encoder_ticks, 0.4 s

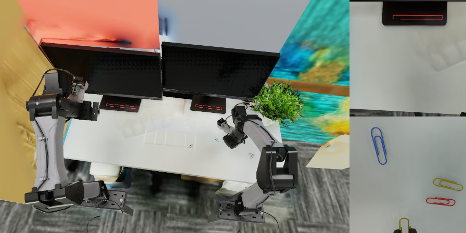R joints 7 98 65 -55 1 -32, 299 -272 47, 3 1 -100, 63 -78 1, 8. L joints 13 76 99 -84 6 12, 274 359 305, 48 2 -88, 0 -100 -2, 91. Camera -107 -3 966, 51 2 -86, 8 -100 2
2123,3160,2786,1425,2056,1679,8,2198,2913,3173,1094,2117,2184,91

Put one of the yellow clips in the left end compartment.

2290,3064,2826,1312,2039,1805,4,2198,2913,3173,1094,2117,2184,92
